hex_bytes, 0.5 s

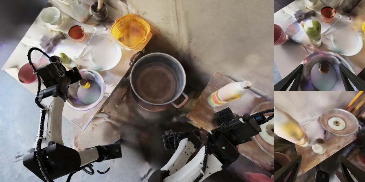R 394 619 0, 68 68 25, 42 -9 -90, 93. L -397 658 256, -22 75 63, 94 -1 34, 91. Camera 826, -5 97 23, 100 5 0

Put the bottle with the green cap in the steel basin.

800800800800800800000B9B7288E584C83079C00C
